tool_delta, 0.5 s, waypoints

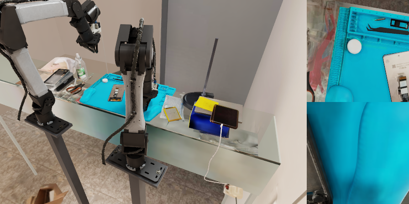R -34 548 679, -1 99 -15, 90 -6 -43, 3. L -291 368 915, 10 90 42, 97 0 -23, 13. Camera 591, 0 60 80, 100 -1 0

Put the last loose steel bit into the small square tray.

R530489477508515500497 L500500500500500500501
